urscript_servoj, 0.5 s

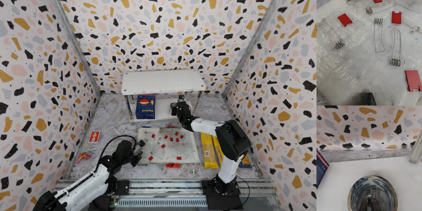R joints 31 107 62 20 23 16, 482 -91 158, 92 10 -38, 6 -99 -10, 6. L joints -32 43 10 -13 12 12, 179 147 59, 47 -55 -69, -76 -66 1, 0. Camera -127 57 864, 65 -2 -76, -1 -100 1
servoj([0.5353, 1.8691, 1.0905, 0.3458, 0.3981, 0.2849]) # right
rq_move(240) # right
servoj([-0.5621, 0.7564, 0.1817, -0.2204, 0.2059, 0.2074]) # left
rq_move(255) # left

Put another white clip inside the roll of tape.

servoj([0.4832, 2.0638, 1.4979, -0.1467, 0.3128, 0.2454]) # right
rq_move(253) # right
servoj([-0.5737, 0.7552, 0.1797, -0.2261, 0.1879, 0.1980]) # left
